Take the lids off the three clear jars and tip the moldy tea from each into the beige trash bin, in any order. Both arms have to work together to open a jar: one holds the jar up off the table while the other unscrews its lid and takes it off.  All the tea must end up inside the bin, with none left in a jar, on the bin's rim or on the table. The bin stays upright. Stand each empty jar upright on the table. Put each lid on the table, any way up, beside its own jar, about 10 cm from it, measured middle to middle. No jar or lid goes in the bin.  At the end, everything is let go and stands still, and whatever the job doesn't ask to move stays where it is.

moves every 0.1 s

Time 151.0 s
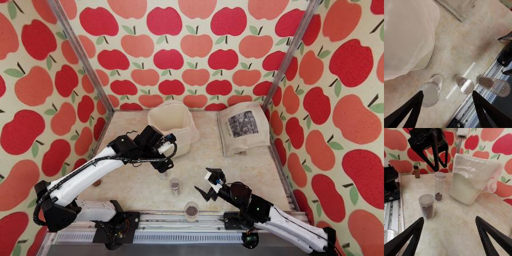C550 R511675324423523560558483580094 L474667338537590523561495421087

R499491496502498501500 L521546446477519536500
R500490497502498502500 L509547457482515537500
R500489499502499502500 L497536472489508531500
R500489499502499503500 L491525482494504524500
R500489499502499503500 L488510491498501515500
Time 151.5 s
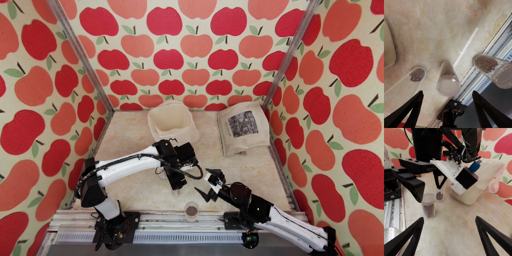C550 R511675323423524559556483581094 L482684324505600500545498411087

R500489498502499503500 L489500496499499509500
R500489499502499503500 L490497497500499505500
R500490499 L492497497499499504500
R500490499 L492498497499499504500
R500490499 L492498496499499504500
R500490499 L492498497499499504500
R500490499 L492498496499499504500
R500490499 L493498496499499504500
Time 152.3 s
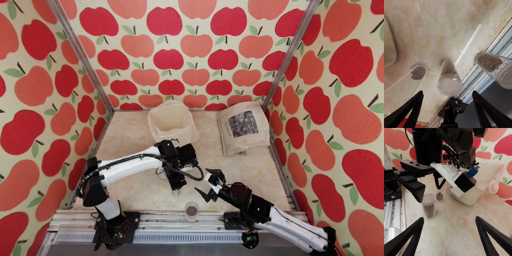C550 R511675323422523559556483581094 L481684324501600501545501411087

R500491499 L493498496499499504500
R500492499 L493498496499499504500
R500492500 L493498496499499504500
R500493500 L493497496499499504500
R500493500 L494498497499499503500
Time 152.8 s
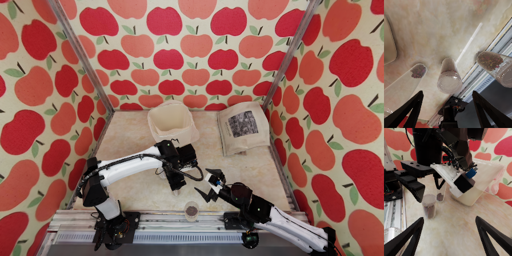C550 R511675322422522558556483581094 L480684324499600501545501411087

R500493500 L496499498
R500493500 L497500499
R500493501 L497500499
R500493501 L497500499
R500493500 L498500500
R500493500
R500493500
R500493501
R500493501
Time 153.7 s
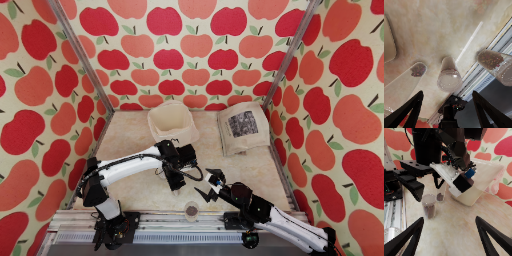C550 R511675322422522558556483581094 L480684323498600500546501411087

R500493501
R500493500
R500493500 L499502500
R500493500 L500504499
R500493501 L500511499
R500493501 L500517498
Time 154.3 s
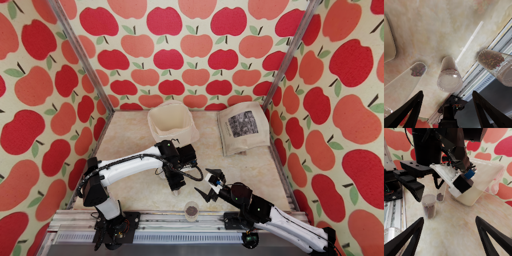C550 R511675322422522558556483581094 L480685323497600500546501411087

R500493501 L500523498
R500493500 L502523498500501499500
R500493500 L503518499
R500493500 L504514499
R500493501 L504509499
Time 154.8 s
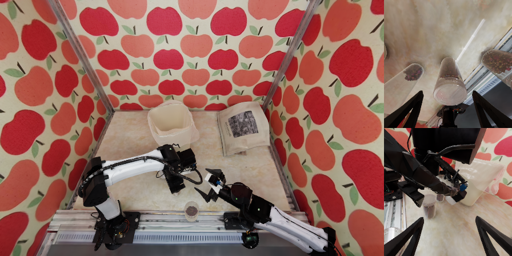C550 R511675322422522558556483581094 L479692323496600499546501411087

R500493501 L503506499
R500493500 L502504499
R500493500 L501503498
R500493500 L501503498
R500494501 L500503498
R500494501 L500503498
R500493501 L500503498
R500493501 L500503498
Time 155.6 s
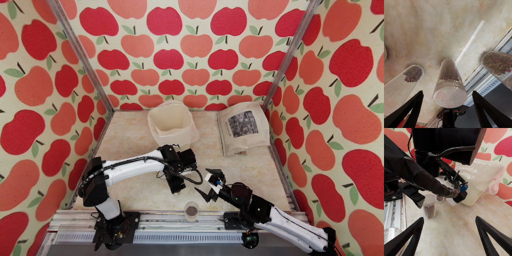C550 R511674322422522558556483581094 L480692323497600500546501411087

R500494500 L501503498
R500494500 L501503498
R500494500 L501501498
R500494501
R500494501
R500494501
R500493500
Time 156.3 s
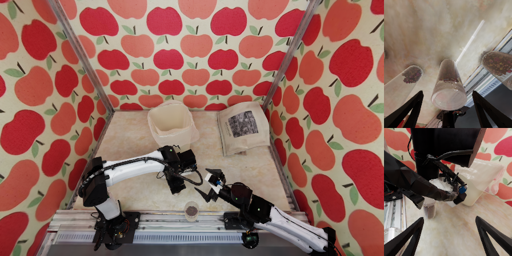C550 R511674322422522558556483581094 L480693323497600500546501411087

R500494500
R500494500
R500494501
R500494501
R500494501
R500494500
R500493500
R500494500
R500494501
R500494501
R500494501
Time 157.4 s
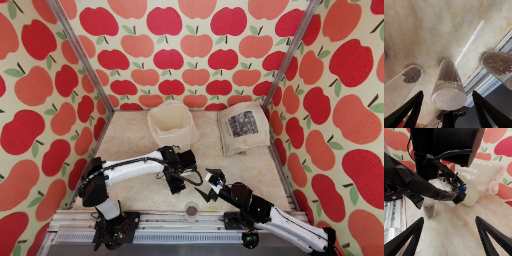C550 R511674322422522558556483581094 L480693323497600500545501411087

R500494500
R500494500
R500494500 L500500500500500500460
R500493501 L500500500500500500460
R500493501 L500500500500500500476
R500494501 L500500500500500500489
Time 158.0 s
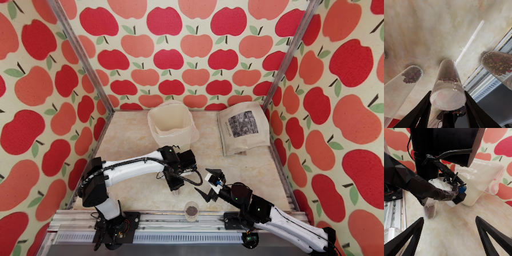C550 R511674322422522558556483581094 L480693323497600500545501411054

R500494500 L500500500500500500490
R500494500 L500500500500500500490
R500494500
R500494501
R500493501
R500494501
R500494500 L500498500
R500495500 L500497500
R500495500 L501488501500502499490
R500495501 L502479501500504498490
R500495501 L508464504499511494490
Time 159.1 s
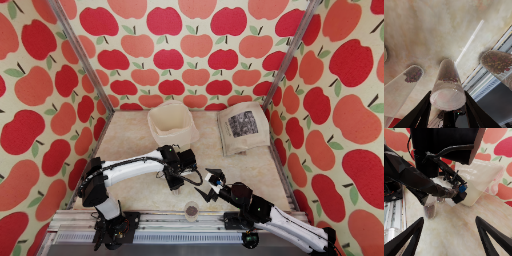C550 R511674322422522558556483581094 L480691323497600500544501410054

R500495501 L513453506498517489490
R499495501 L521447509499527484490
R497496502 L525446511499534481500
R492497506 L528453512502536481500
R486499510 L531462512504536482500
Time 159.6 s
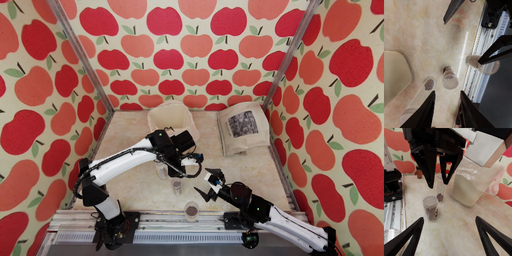C550 R510675323422523558556483581094 L490668328523597502511499401044

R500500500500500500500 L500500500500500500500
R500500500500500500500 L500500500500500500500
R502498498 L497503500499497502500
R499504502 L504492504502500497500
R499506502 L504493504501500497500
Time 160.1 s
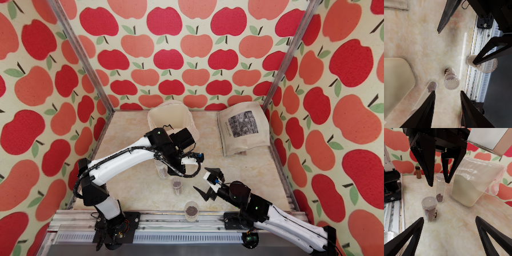C550 R510674324422522559556483581094 L490667328523597501508499400044

R499503501 L503495503
R499503500 L503495503
R499503500 L503495503
R500500500 L501500502500496500540
R501497500 L498505500498492503540
R502493499 L492518497497483509524
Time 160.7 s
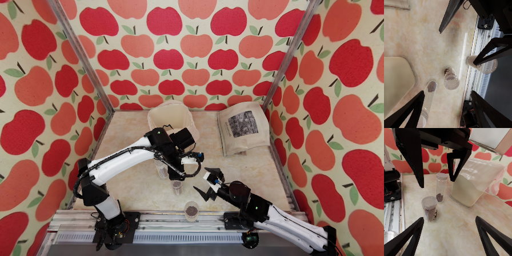C550 R510674324422523559556483581094 L490667328523597501509499400083

R503489499500500500500 L485530494495475515500
R503490498 L482542491495472519500
R503492498 L481545492496471520500
R502496498 L486545496498477516500
R502498499 L492544500499483512500
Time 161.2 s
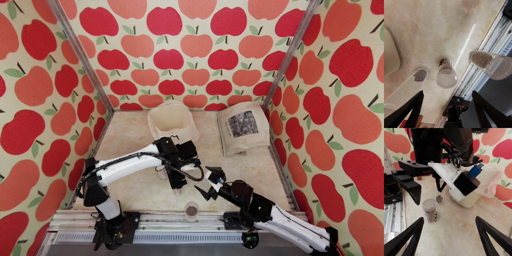C550 R511670323422522559556483581094 L483681323503600500537499407086

L498539503500489507500
L502534505501493503500
L504527505501495502500
L505521504501497501500
L505514504
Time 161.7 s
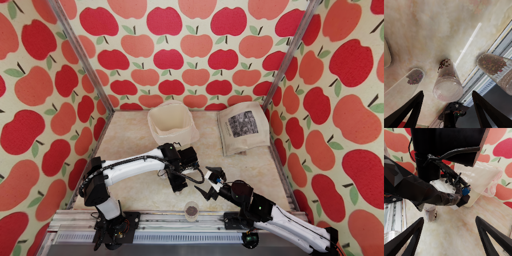C550 R511670323422523559556483581094 L483689324501600501543500410086

L503512503
L501510502500498503500
L500510501499498503500
L499509501499499503500
L499508500499499503500
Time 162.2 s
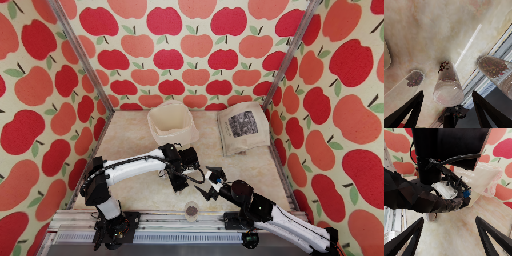C550 R511670323422523559556483581094 L484690324501600501544500410086

L498507500499499503500
L498507500499499503500
L498507500499499503500
L498507500499499503500
L498507500499499503500
L498506500
L498504500
hold
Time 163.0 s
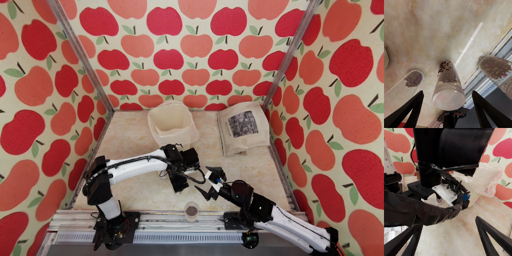C550 R511670323422523559556483581094 L483692324499600500544501410086

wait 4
L499501499
L498501499
L497501498
L498500498
L499499499
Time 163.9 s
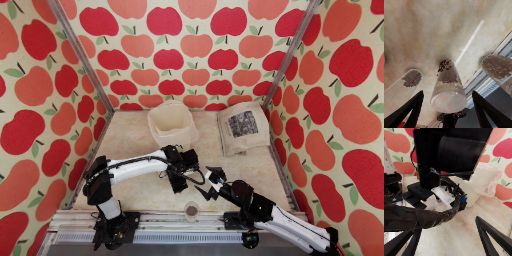C550 R511670323422523559556483581094 L482694324497600500545501410086

L500497499
L501496500
L501495500
L501495500
L501495500
L501494500
L501494500
L501495500
L500495500
L500495500
L500494500
L501494500
L501494500
L501494500
L501494500
L501494500
L501494500
L501494500
L501495500
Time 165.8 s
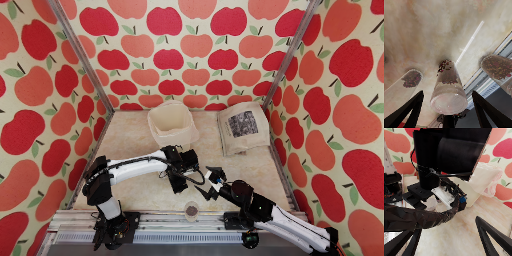C550 R511670323422523559556483581094 L482694324498600500545501411086

L501495500
L500497500
hold
hold
R500499500501501501500 L500499500500500500460
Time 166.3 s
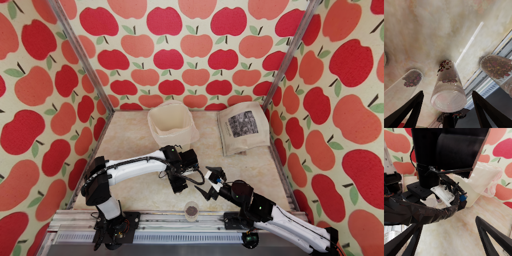C550 R511670323422523559556483581094 L482693324499600500545501411086

R500498499501501502500 L500499500500500500460
L500499500500500500476
L500499500500500500489
R501501503 L500499500500500500489
R501502503 L500499500500500500489
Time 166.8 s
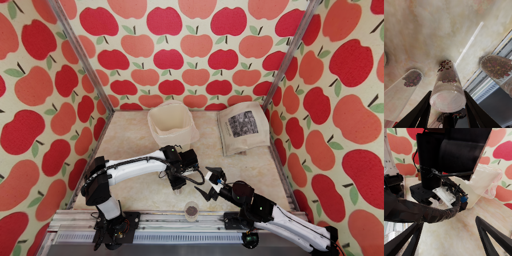C550 R511669322421521558555483581094 L482693324499600500545501411055

R500502503 L501497500
R500503502 L500495500
R500503502 L502486500500502498490
R500504502 L503478501500503497490
R500504502 L507463503498510493490
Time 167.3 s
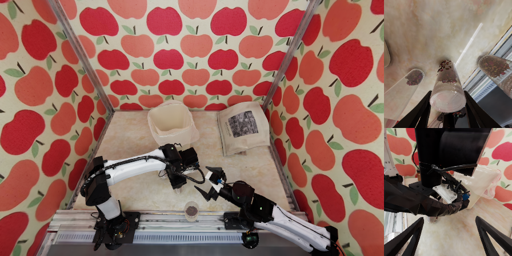C550 R511669322421520558556483581094 L483689324500600501544501410055

R500504502 L509453505497517490490
R499505502 L516446506497527485490
R498505503 L520445509498534482490
R492507507 L523452508502537482490
R487510511 L525461506505538484490
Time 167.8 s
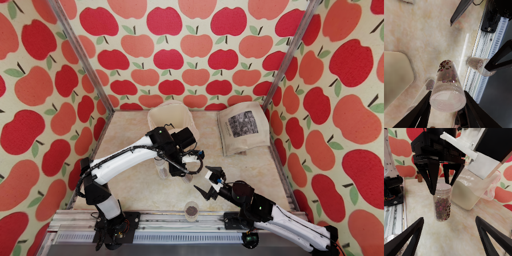C550 R510668323421520558556483581094 L491665329523597502513499401055

R480514516 L522478503505531490490
R475515520 L520489503504525493490
R475514520 L513499502501516497490
R476512517 L510504502499510498490
R482505512502498504500 L507506502498506499490
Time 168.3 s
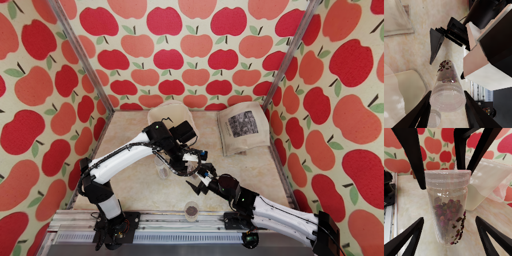C550 R501674330424525559557483580094 L495659329531595502490505401055

R487501508502498505500 L507506502498504499490
R494500504502499504500 L507507502497503499490
R497502501501499503500 L507507502497502499490
R500505500 L507507502497502499490
R501509499 L507507503497502499490
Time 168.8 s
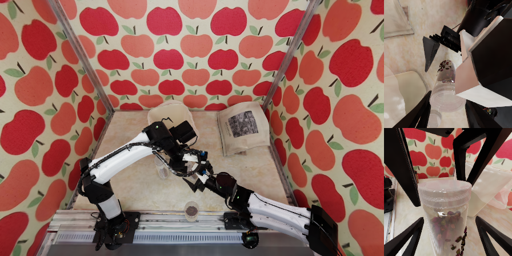C550 R498672332422520559557483580094 L495659329531595502489506401055

R502512499 L507507503497502499490
R502514499498500497500 L507507503497501499490
R502515499498500497500 L507507503497501499490
R502515499498500497500 L507507503497501500490
R502515499498500497500 L507507503497501500490
R502515499498500497500 L507507503497501499490
R502515499498500497500 L507506503
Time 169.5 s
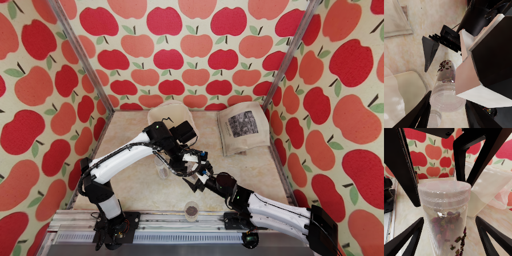C550 R498672332422520559557483581094 L495659329531595501488505401055

R502513500498500497500 L507506503
R501508500 L507506503
R500503500 L507506503
R500502500 L507506503
R500502500 L507506503
R500502500 L507506503
R500502500 L507506503
